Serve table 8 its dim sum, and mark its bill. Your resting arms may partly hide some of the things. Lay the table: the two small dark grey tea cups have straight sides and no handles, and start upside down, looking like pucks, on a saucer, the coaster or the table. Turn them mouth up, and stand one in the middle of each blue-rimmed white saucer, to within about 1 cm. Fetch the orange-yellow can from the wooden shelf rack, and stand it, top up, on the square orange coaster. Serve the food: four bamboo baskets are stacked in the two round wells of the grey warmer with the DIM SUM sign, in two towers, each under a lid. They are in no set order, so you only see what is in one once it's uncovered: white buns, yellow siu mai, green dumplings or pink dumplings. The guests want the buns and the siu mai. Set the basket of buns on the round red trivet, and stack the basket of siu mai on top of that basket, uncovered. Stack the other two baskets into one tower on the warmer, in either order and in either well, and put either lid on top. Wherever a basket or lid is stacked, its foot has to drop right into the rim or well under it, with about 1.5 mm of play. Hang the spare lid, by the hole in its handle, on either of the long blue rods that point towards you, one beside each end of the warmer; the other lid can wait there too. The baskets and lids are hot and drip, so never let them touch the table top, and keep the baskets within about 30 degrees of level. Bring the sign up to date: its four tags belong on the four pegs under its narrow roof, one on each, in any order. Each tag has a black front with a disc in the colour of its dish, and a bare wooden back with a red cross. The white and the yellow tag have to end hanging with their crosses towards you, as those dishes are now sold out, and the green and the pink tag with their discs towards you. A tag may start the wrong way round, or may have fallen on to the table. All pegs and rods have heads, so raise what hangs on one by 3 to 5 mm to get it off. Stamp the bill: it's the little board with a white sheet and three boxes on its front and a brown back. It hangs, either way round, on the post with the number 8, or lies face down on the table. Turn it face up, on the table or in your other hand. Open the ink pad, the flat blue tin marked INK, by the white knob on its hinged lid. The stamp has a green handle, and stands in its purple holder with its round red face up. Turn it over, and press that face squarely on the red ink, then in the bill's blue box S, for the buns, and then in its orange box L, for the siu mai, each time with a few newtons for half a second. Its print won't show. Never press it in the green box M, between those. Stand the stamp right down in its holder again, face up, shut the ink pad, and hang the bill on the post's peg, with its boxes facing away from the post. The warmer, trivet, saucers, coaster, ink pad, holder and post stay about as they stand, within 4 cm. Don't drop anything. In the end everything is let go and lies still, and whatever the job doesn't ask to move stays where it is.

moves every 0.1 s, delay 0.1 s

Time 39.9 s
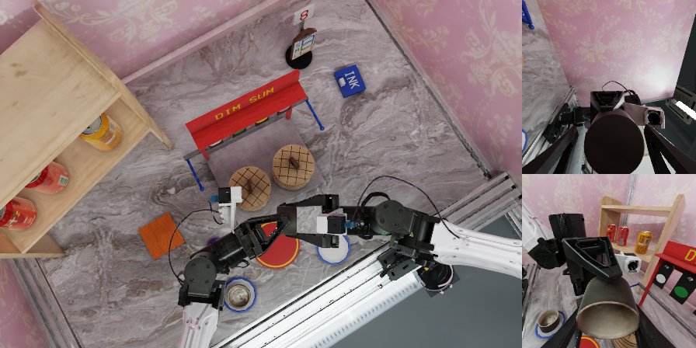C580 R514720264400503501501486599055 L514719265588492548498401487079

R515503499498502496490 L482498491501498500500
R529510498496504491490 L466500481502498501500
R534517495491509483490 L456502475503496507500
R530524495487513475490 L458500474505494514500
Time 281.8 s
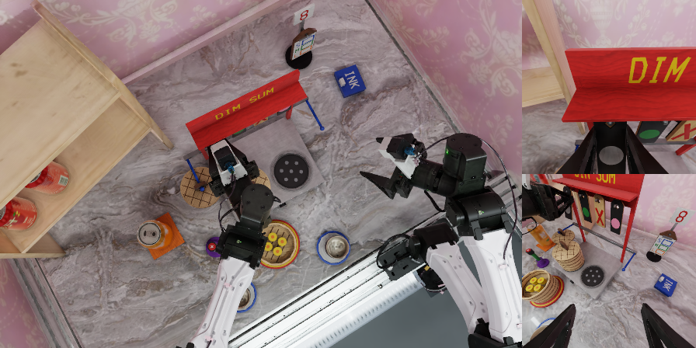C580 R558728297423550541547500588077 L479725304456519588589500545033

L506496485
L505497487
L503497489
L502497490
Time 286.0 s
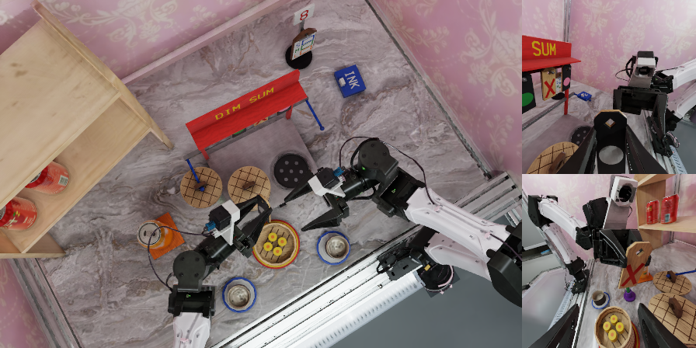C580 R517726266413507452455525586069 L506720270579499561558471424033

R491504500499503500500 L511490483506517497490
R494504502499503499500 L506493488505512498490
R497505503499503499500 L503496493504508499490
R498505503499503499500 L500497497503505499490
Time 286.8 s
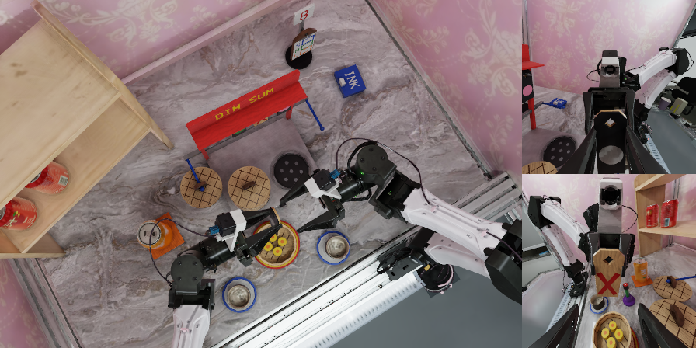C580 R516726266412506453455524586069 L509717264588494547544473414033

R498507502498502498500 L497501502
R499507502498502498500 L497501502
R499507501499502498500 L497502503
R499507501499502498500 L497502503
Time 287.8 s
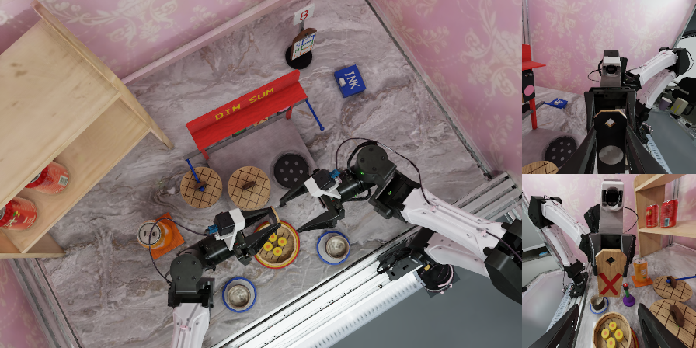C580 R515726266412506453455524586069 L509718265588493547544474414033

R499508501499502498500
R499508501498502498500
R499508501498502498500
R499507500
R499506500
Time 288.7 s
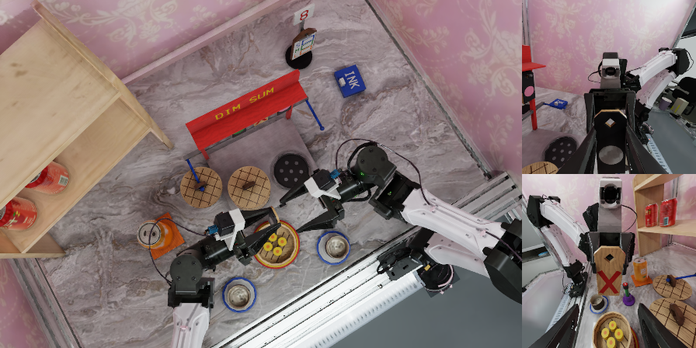C580 R515726266412506453456525586069 L509718265588493547544474414033

R499504501
R500504500
R500504500
R487498495501500500500
R475491490502501502500
R472491489
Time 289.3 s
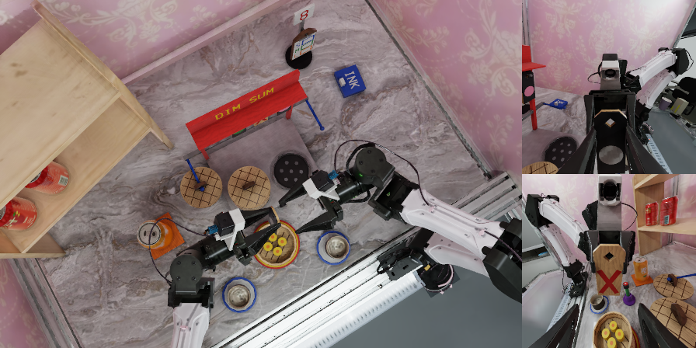C580 R513727263413507452455526585069 L509718265588493547544474414033

R474490495502503503500
R480492500501504503500
R483494501500504502500
R489494502500503502500
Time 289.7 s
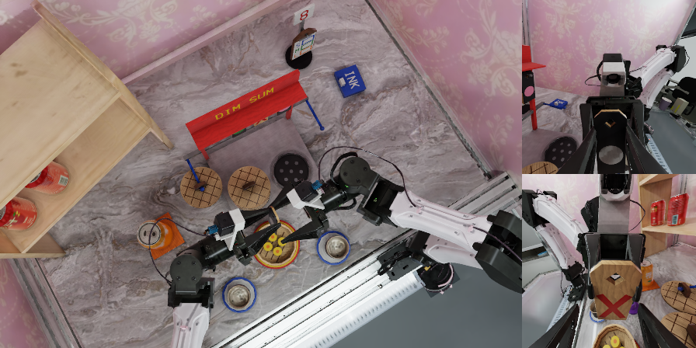C580 R507727260413507452455525586069 L509718265588493547544474414033

R493493503501502502500
R497498503501502501460
R499503502500501499460
R499503501500501499470
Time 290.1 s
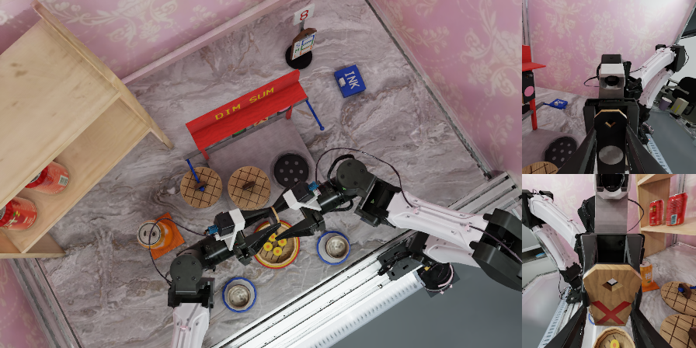C580 R506727261412507453456525586034 L509718265588493546543474414033

R499503501500501499488
R499503501500501499488
R500503501500501499489
R500503500
R500503500
R500503500
R500503500
R500503500
R500503500
R500503500
R500503500
R500503500
R500503500
R500503500
R500503500
R500503500
R500502500
R500502501
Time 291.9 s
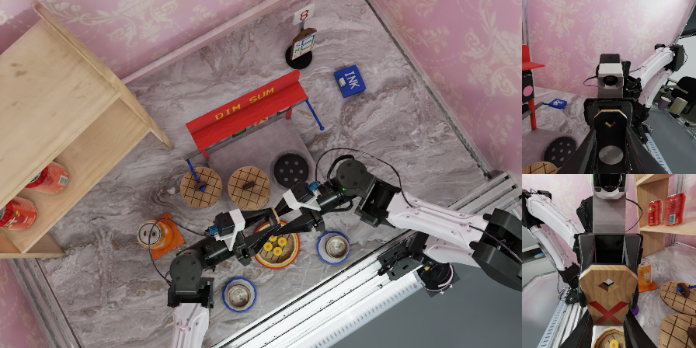C580 R506727260412507454457526586033 L509718265588493546543474414033

R500502501
R500502501
R500502500
R500502501
R500502501
R500502501
L500499501500500500526
L500500501500500500526
L500500500500500500518
R500496500
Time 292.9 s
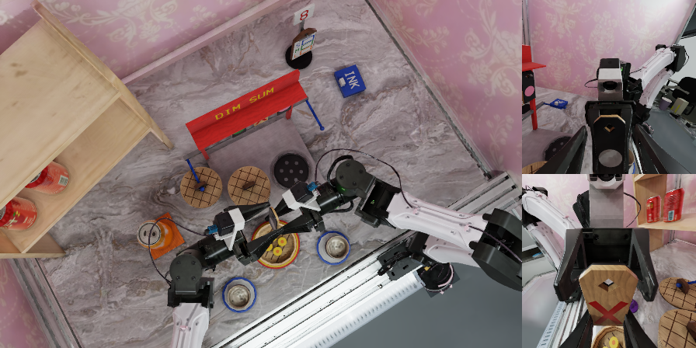C580 R506729261411509455458527587033 L508718265588493547544474414057

R506493512502507501490 L486503488
R512492524503515501490 L471505477
R503493528504526499490 L461510470497497504500
R490495530505534498490 L461511465495494507500
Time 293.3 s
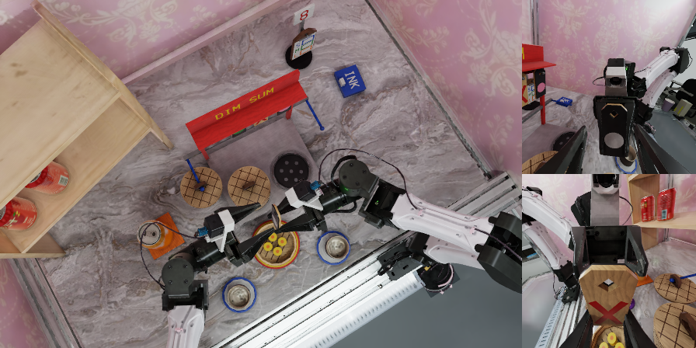C580 R508729265407510465468525591033 L499719263585494553549472418058

R476498531504539497490 L469510468493491510500
R470500535504543496490 L472517473490489510500
R471499542504546497490 L472522477486486511505
R472495547505549498490 L469524478485484511505
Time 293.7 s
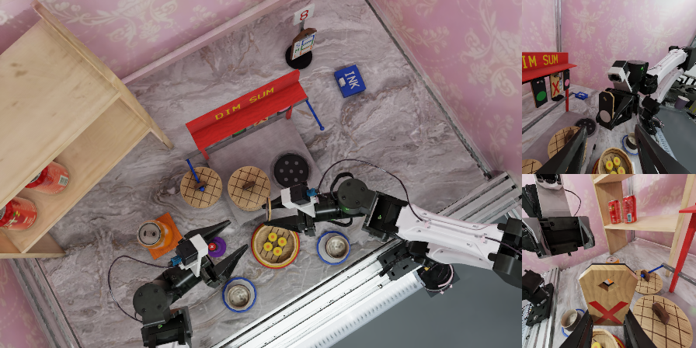C580 R500733269402519498502520598033 L488716255576502565563479426060

R474490549505551499490 L463524475484480512505
R476487549506552500490 L460523472484478514500
R478487549506553501490 L454527467481475515509
R480489548506553501490 L451530463479472516508
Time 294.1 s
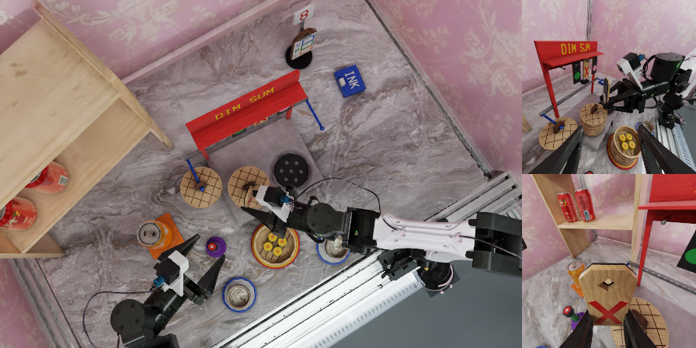C580 R490735278412525541544509589033 L473718249554518582584483448068

R483492548506554501490 L448532460478470516509
R485493548507553501490 L448532458478470516505
R490493547505543501490 L459529464480476513500
R494494544504532502490 L470524471484482509500
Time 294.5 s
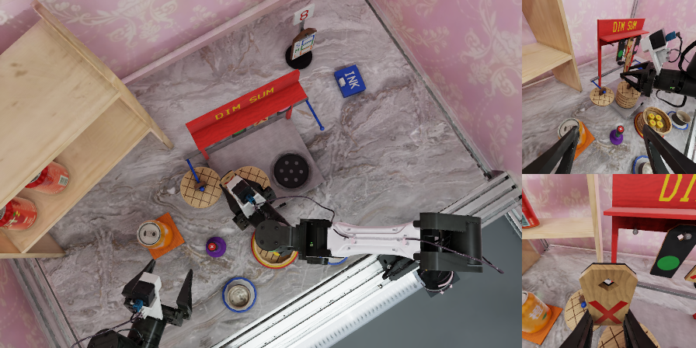C580 R481737290441524577580499561033 L454723239517539590599494484076

R500492534502520503490 L484519480488490506500
R500491527501512504490 L491513486492494504500
R499491521500507505490 L494507489495496503500
R495491517500505506490 L495503491497497503500
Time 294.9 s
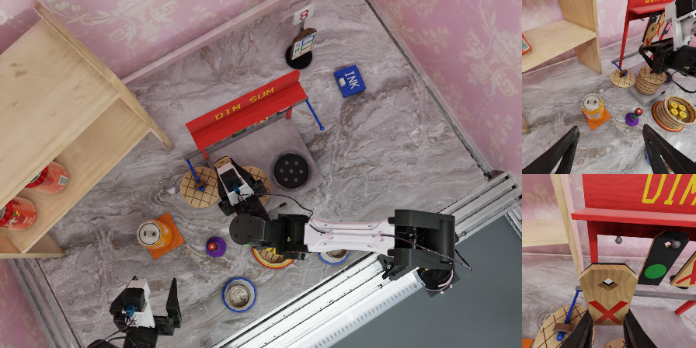C580 R481737297454523586587495549033 L448728234503550587600498497076

R494491513500503506490 L498501493498499502500
R495491510500503505490 L502500496
R496490508500502506490 L504500497
R496489506500502506490 L505499497
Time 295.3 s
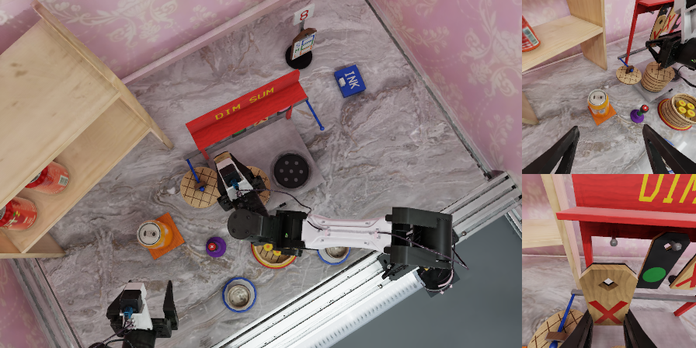C580 R481738298454523586588495548033 L446729233501551586600500499076

R496490507500502506490 L506499498
R496490507500502506490 L505499498
R496489507500502506490 L505499498
R496489507500502506490 L506499498
R496490507500502506490 L506498498
R496489507500502506490 L506498498
R496490507500502506490 L506498498
R496490507500502506490 L506499498
R496489507500502506490 L506498499
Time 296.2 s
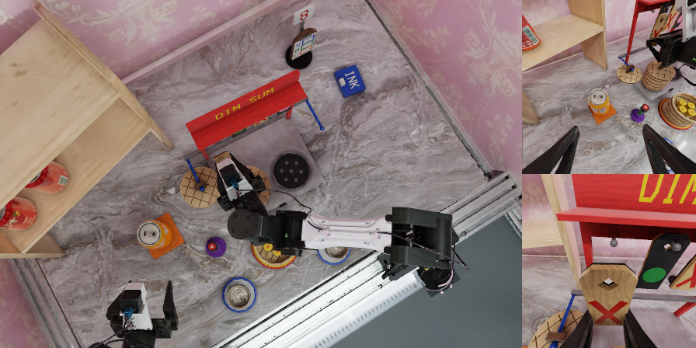C580 R481738298454523586588495548033 L446729233500551586600501499076

R496490507500502506490 L505499499
R496490507500502506490 L505499499
R496490507500502506490 L505499499
R496489507500502506490 L505499499
R496490507500502506490 L505499499
R496490506500502506490 L505499499
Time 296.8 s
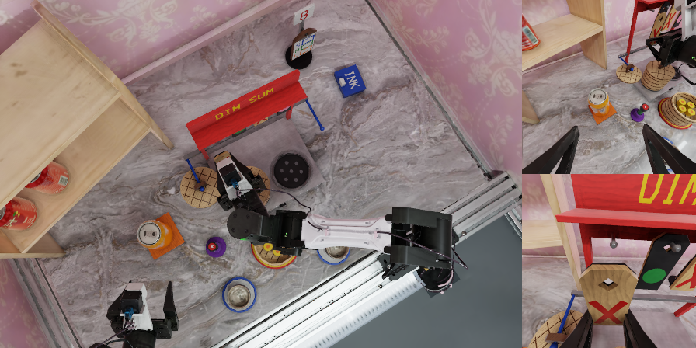C580 R481737299455523586588496547033 L447729233501551586600501499076

R497492504500501505490 L505498500
R497492504499501505490 L504498500
R497491504500501505490 L503499500
R497492504500501505490 L502499501
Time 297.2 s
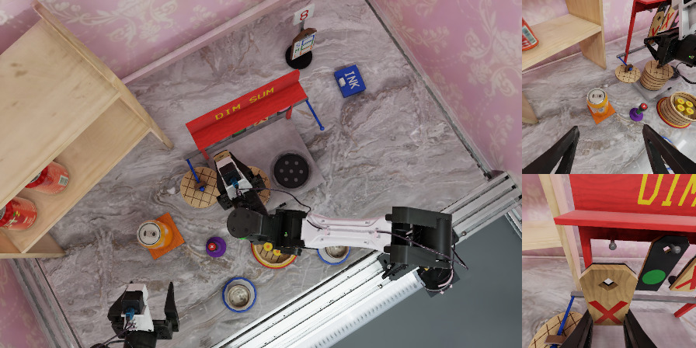C580 R481737299455523586588496547033 L447729233502551586600500498076

R497491504500501505490 L502499501
R497491504500501505490 L502499501
R496491505500501505490 L502498500
R495491506500501505490 L502499501
R495491506500501505490 L502499501
R495492506500501505490 L502499501
R496493505499501505490 L502499501
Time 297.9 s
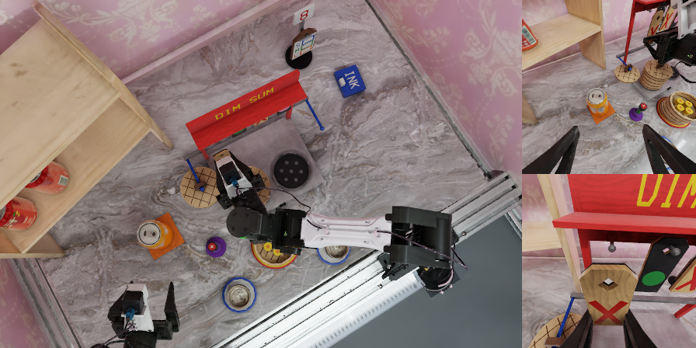C580 R481737299455522586588496547033 L447729233502551586600500498076

R496493504500501505490 L502499501
R496492504500501505490 L502499501
R496492504500501505490
R496492504500501505490
R496492504500501505490
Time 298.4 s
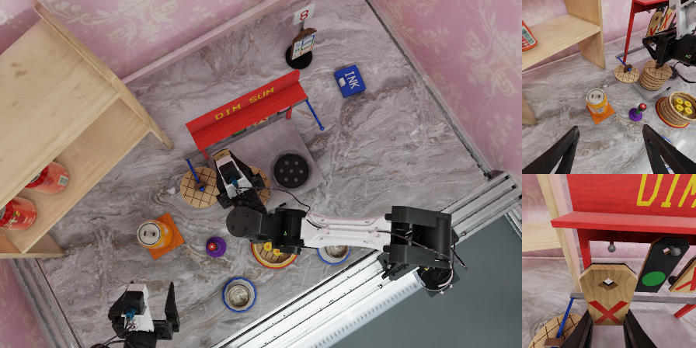C580 R481737299455522586588496547033 L447729233502551586600500497076

R496492504500501505490
R496492504500501505490
R496492504500501505490
R497493503499501505490
R498495502499501503490
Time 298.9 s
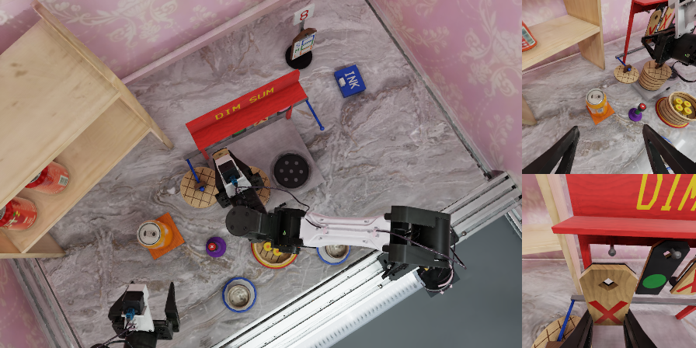C580 R480736300455521587588498547033 L448729233502551586600500497076

R499497501
hold
hold
R501502501
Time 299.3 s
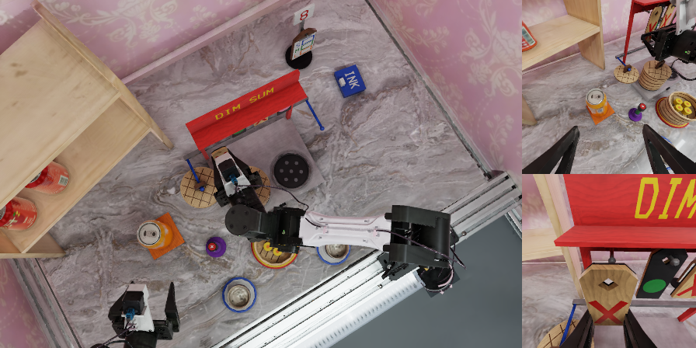C580 R479735300455521587589499546033 L448729233502551586600500497076

R501502500
R501502500
R500502500
R500502500
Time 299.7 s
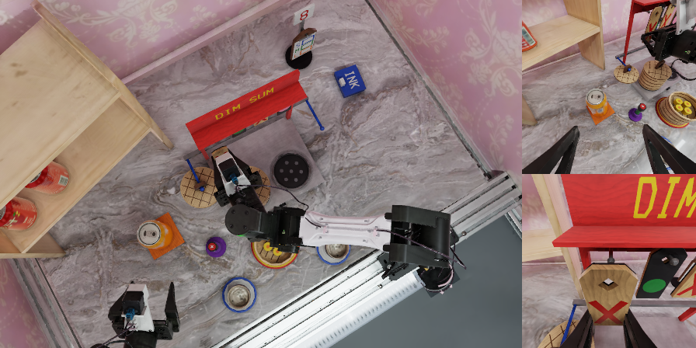C580 R479735301455521587589500546033 L447728233502551586600500497076

R500502500
R501502500
R501502500
R501502500
R499502504
R498502507500501500490
R496502509
R496501508500502500490
R495500506
R495499506
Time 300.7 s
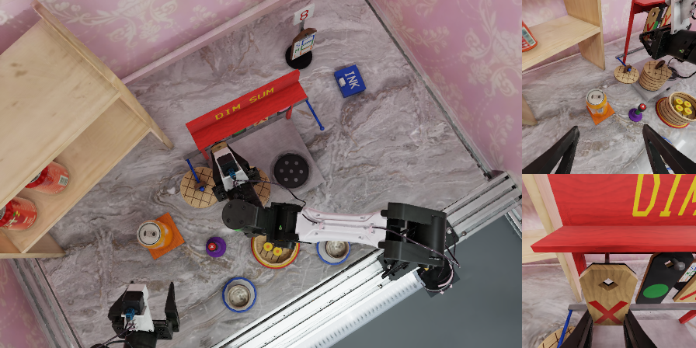C580 R478735304457521588590500544033 L447728233502551586600500497076

R498500504
R499502503
R499502500
R499502499
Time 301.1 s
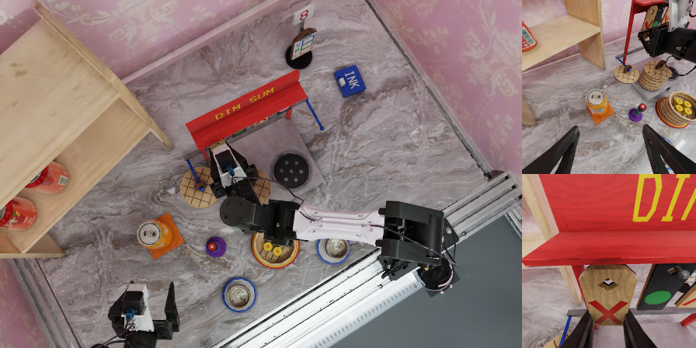C580 R478735305458520588590501543033 L447728233502551586600500497076

R499502499
hold
R499501499
hold
hold
hold
R499502499
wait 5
R498501501500500500490
R498501502
R498501502
hold
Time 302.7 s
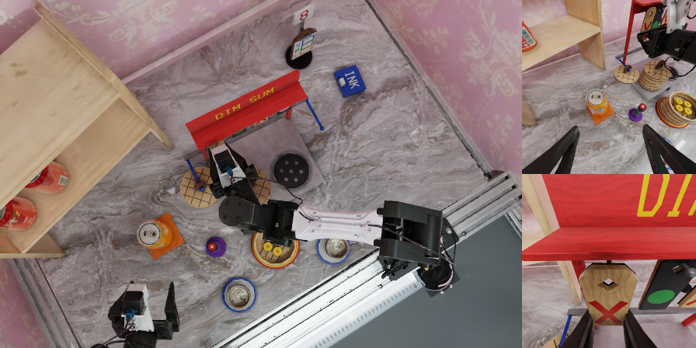C580 R477736305457521588590500544033 L447728233502551586600500497076

R500498501
R500498501
R500498501
R500498501
R500497501
R500498501
R500498501
R500498501
R500498501
R500498501
R500498501
R500498501
R500498501
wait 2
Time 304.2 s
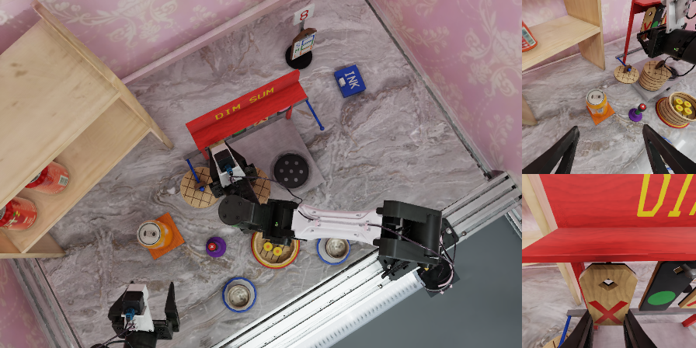C580 R477736305458521588590501543033 L447728233502551586600500497076

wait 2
R498499502500501501490
R497499505
R497499505
R498500506
R497501506500502501490
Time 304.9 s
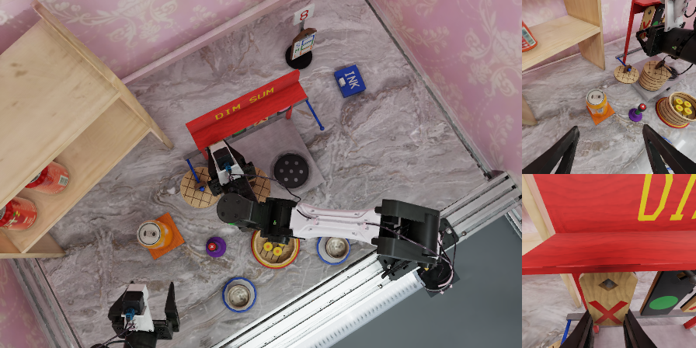C580 R477735307458520589591502542033 L447728233502551586600500497076

R496501507
R495501508
R498501506
R499501503
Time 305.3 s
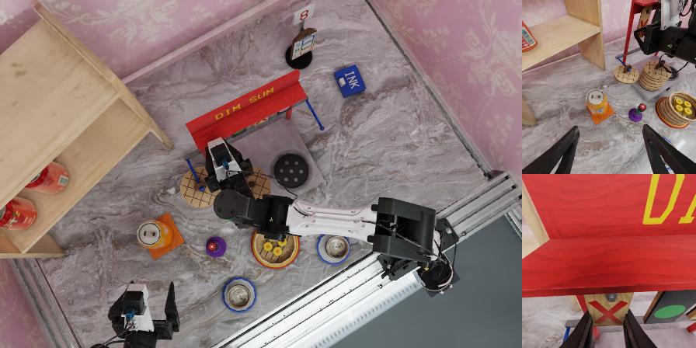C580 R475735309459520589591502541033 L447728233502551586600500497076

hold
hold
R500502500
R500502500
R500502500
R500502500
R500502500
R500502500
R500502500
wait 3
R500500500500500501490
R499500501
R499500501500501502514
R499500501500501501513
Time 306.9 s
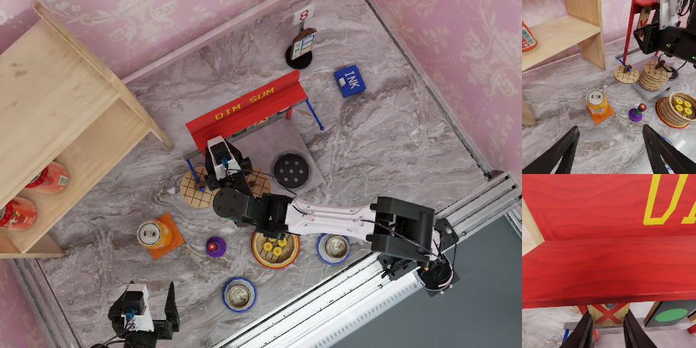C580 R475736309460520589591502541035 L447728233502551586600500497076

R500500501500501501510
R501499501500501500500
R505483492500501501500
R510467484501500502500
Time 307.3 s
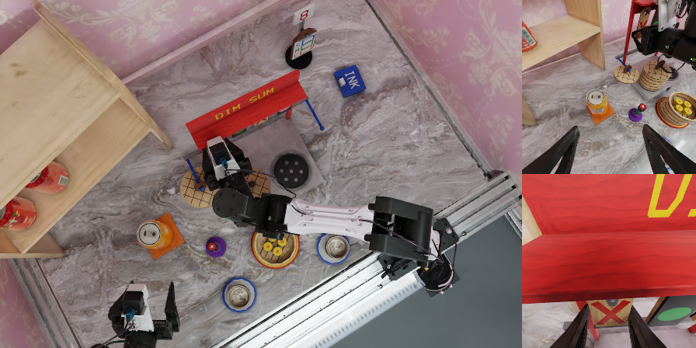C580 R475736309460520589591502541045 L447728233502551586600500497076

R518465471501501501500
R527463461501501501500
R535457451
R541457448501501499500
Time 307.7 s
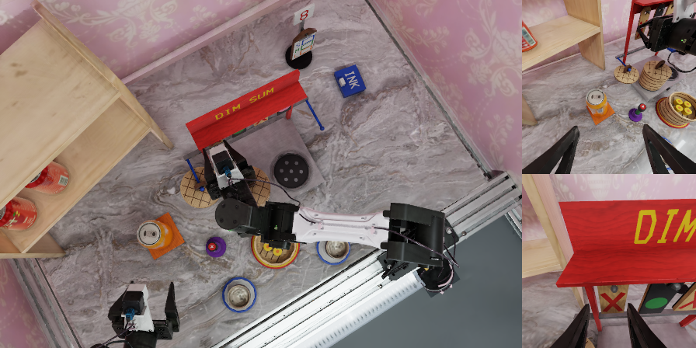C580 R479725297457519588590503543045 L447728233502551586600500497076

R543448449502502500512
R544440450502503501512
R556451464504503498519
R566462478506503496512
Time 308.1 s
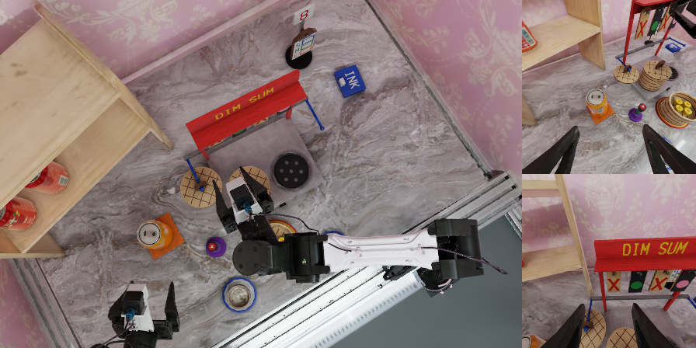C580 R487710281454517587589505546061 L447728233502551586600500497076

R575483511506503497518
R574499536506502498512
R568508552506501499507
R559506554506499501500
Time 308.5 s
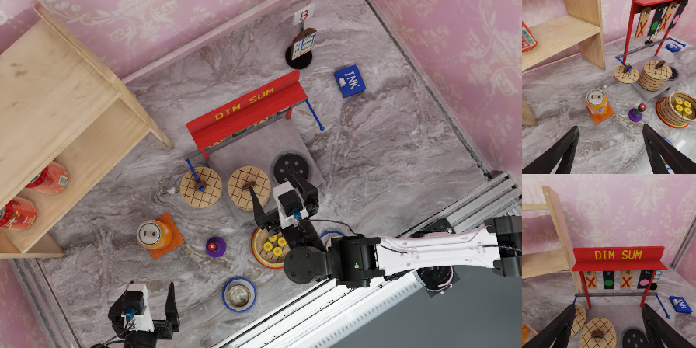C580 R511708289458514590590500543078 L447728233502551586600500497076

R551500551505496503500
R546497550505494503500
R543497551505492502500
R541499549504491501500
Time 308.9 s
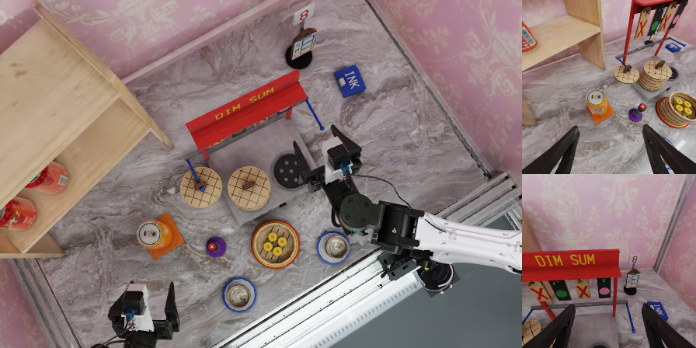C580 R532710310462510592592501538078 L447728233502551586600500497076

R539502547504489500500
R536503545504487500500
R533509546504486499500
R529513547503485499500
